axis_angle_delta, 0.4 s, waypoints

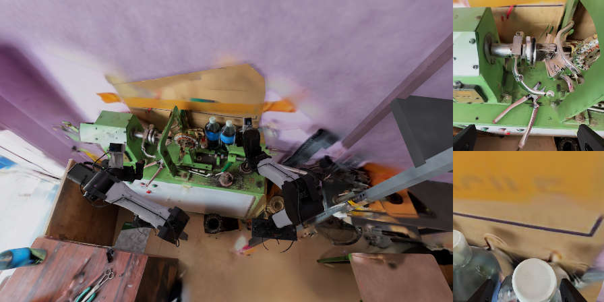R 422 -108 279, 93 16 -33, 18 -98 1, 63. L 167 349 350, 83 0 -56, -2 -100 -2, 93. Camera -149 -46 1033, 51 2 -86, 8 -100 2

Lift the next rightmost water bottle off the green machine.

right position: 1.3 0.0 1.1; rotation: 0.26 -0.97 0.00 2.2; gripper: 5.8
left position: 2.6 -2.0 6.6; rotation: -0.13 -0.99 0.09 9.0; gripper: 9.4
